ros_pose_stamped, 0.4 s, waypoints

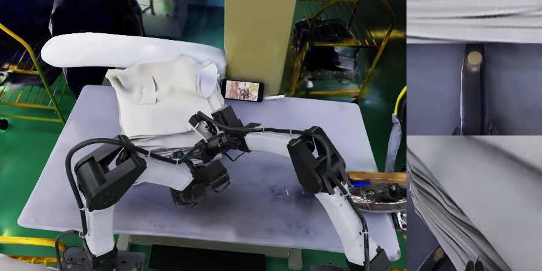R 374 138 53, 4 80 -60, 82 -37 -43, 0. L 263 151 24, 53 27 -81, 43 -90 -2, 20. Camera -297 34 948, 65 6 -76, 8 -100 -1
right_pose: {position: {x: 0.3740, y: 0.1375, z: 0.0527}, orientation: {x: -0.796, y: -0.411, z: -0.222, w: 0.385}}
right_gripper: {position: 0.0000}
left_pose: {position: {x: 0.2629, y: 0.1513, z: 0.0236}, orientation: {x: -0.929, y: -0.204, z: -0.300, w: 0.078}}
left_gripper: {position: 0.0203}

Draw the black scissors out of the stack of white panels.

right_pose: {position: {x: 0.3787, y: 0.1337, z: 0.0478}, orientation: {x: -0.801, y: -0.407, z: -0.226, w: 0.375}}
left_pose: {position: {x: 0.1963, y: 0.1165, z: 0.0270}, orientation: {x: -0.942, y: -0.198, z: -0.269, w: 0.043}}
left_gripper: {position: 0.0000}
